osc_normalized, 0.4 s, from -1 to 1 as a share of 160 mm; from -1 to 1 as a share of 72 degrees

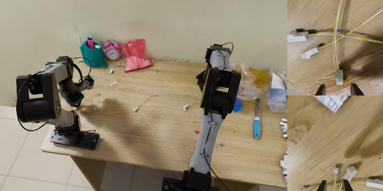R 454 -171 41, 2 0 -100, -43 -90 -1, 23. L 140 345 37, 6 5 -100, -33 -94 -6, 35. Camera -244 -178 874, 53 25 -81, 43 -90 0

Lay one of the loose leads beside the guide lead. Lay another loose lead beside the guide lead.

[-0.017, -0.004, -0.153, -0.006, 0.031, -0.001, 0.50, -0.015, -0.011, -0.132, -0.035, 0.055, 0.003, 0.27]
